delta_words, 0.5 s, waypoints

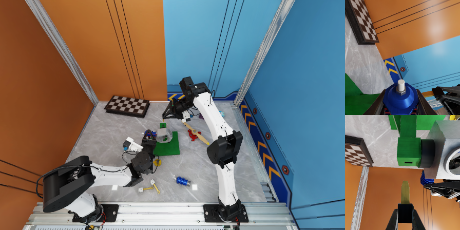R -42 538 447, -77 64 -4, 8 3 -100, 20. L -134 607 381, -7 -1 100, 35 -94 1, 39. Camera 796, -1 77 64, 100 1 0

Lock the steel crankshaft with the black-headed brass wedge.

R left 3 down 17 near 1 tipaway 1 close 20 L right 0 close 10
